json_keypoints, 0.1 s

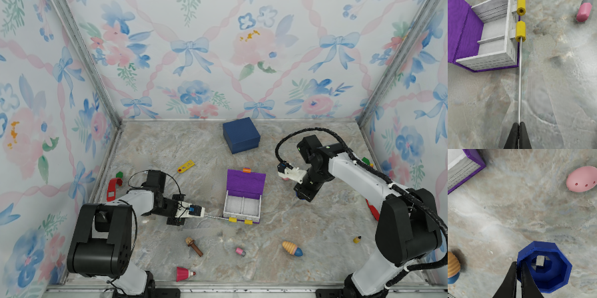R 304 -189 92, 4 11 -99, 77 -63 -4, 5. L 258 170 40, 11 -73 -68, -94 15 -31, 3. Camera -119 70 881, 62 0 -78, 0 -100 0
{"right": {"points": [299.2, -202.1, 211.7, 294.3, -181.2, 93.0, 313.5, -197.0, 92.0]}, "left": {"points": [245.3, 257.2, 121.2, 247.7, 171.6, 36.3, 269.1, 168.2, 43.4]}}

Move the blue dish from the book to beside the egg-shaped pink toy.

{"right": {"points": [304.0, -204.3, 200.3, 308.4, -182.9, 81.9, 324.0, -195.4, 81.9]}, "left": {"points": [245.5, 257.0, 121.4, 249.1, 171.2, 37.0, 267.9, 168.3, 43.1]}}
